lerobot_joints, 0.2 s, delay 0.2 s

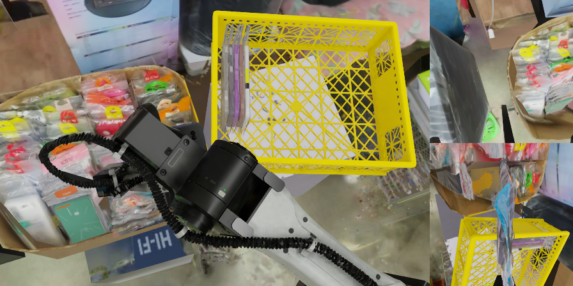R joints 53 89 104 -83 18 -54, 238 -83 280, 46 10 -88, 86 21 47, 1. L joints 14 78 97 -84 7 11, 278 355 290, 44 -3 -90, 1 -100 3, 94. Camera 57 -84 911, 30 -8 -95, -4 -100 7
{"right_j1.pos": 52.9, "right_j2.pos": 89.1, "right_j3.pos": 103.7, "right_j4.pos": -82.6, "right_j5.pos": 18.0, "right_j6.pos": -54.2, "right_grip.pos": 2, "left_j1.pos": 13.6, "left_j2.pos": 78.2, "left_j3.pos": 97.4, "left_j4.pos": -84.1, "left_j5.pos": 7.2, "left_j6.pos": 11.1, "left_grip.pos": 100}

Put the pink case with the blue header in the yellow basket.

{"right_j1.pos": 47.3, "right_j2.pos": 78.5, "right_j3.pos": 100.4, "right_j4.pos": -84.2, "right_j5.pos": 24.0, "right_j6.pos": -56.4, "right_grip.pos": 0, "left_j1.pos": 13.6, "left_j2.pos": 78.2, "left_j3.pos": 97.4, "left_j4.pos": -84.1, "left_j5.pos": 7.2, "left_j6.pos": 11.1, "left_grip.pos": 100}
